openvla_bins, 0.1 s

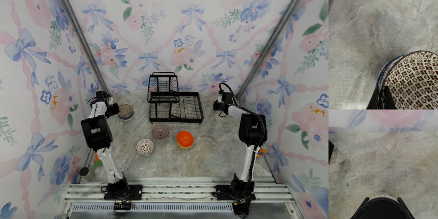R 414 -35 1074, 3 -12 99, 100 3 -3, 38. L -348 17 1008, 14 17 98, 93 -36 -7, 5. Camera 882, 0 -63 -78

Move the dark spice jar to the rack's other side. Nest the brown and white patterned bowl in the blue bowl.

128 127 127 130 128 128 0 128 128 128 128 128 128 0
